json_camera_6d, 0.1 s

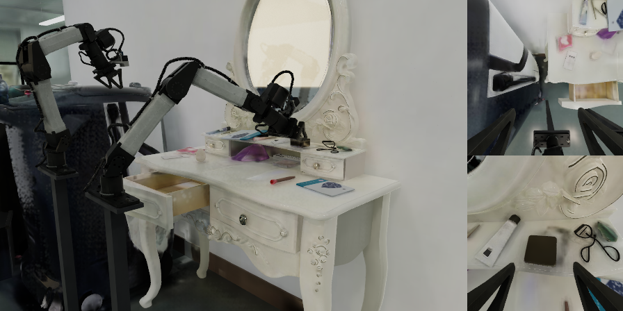R 219 -71 1333, 64 38 67, 67 16 -73, 86. L -500 -294 1558, 37 78 51, 70 13 -71, 91. Camera 346, 0 -98 -21
{"right": {"position": [0.219, -0.071, 1.333], "rotation": [0.383, -0.912, 0.150, 0.668, 0.161, -0.727], "gripper": 0.086}, "left": {"position": [-0.500, -0.294, 1.558], "rotation": [0.616, -0.616, 0.491, 0.695, 0.132, -0.707], "gripper": 0.091}}

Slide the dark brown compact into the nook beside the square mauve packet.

{"right": {"position": [0.230, -0.052, 1.349], "rotation": [0.412, -0.903, 0.121, 0.602, 0.171, -0.780], "gripper": 0.086}, "left": {"position": [-0.500, -0.294, 1.558], "rotation": [0.616, -0.616, 0.491, 0.695, 0.131, -0.707], "gripper": 0.092}}
